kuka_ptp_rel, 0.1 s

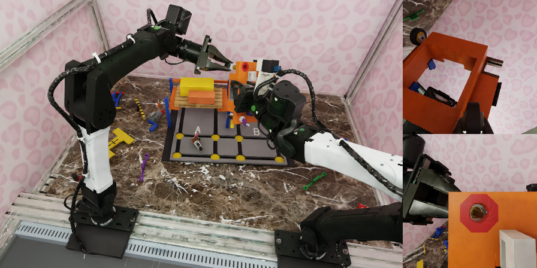R joints 44 64 41 25 9 17, 306 -51 329, 82 57 2, 55 -78 -30, 31. L joints -22 104 107 -38 64 -100, 360 -15 350, -3 -96 -27, 70 -21 68, 17. Camera -278 -32 746, 67 10 -74, 15 -99 0

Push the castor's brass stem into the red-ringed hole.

R: GRIP(0.0)
L: GRIP(0.0)
